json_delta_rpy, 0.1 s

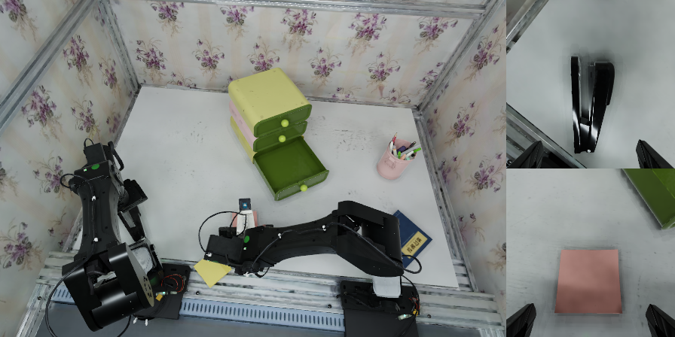R 146 63 50, 70 9 -71, 15 -99 2, 96. L 154 403 107, 18 19 -97, 70 -71 0, 81. Camera -196 28 875, 56 3 -83, 9 -100 2

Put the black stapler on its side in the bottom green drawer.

{"right": {"position": {"x": 1.1, "y": 0.9, "z": -2.4}, "rotation": {"roll": 0.1, "pitch": 0.1, "yaw": 0.2}}, "left": {"position": {"x": 0.1, "y": 0.2, "z": -3.1}, "grip": 0.85}}
